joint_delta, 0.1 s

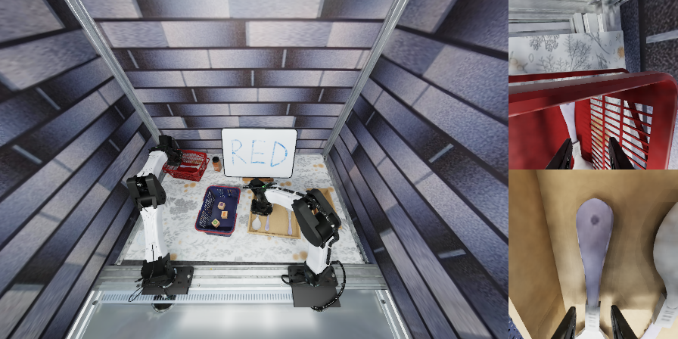R joints 35 108 67 -42 -8 42, 277 -82 22, 1 17 -98, -12 -98 -17, 34. L joints 11 147 137 -45 0 -71, 619 425 83, 55 11 -83, 83 -17 53, 36. Camera -50 -58 799, 63 0 -77, -1 -100 0

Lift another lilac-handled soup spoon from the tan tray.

R500500500500500500495 L500500500500500500501
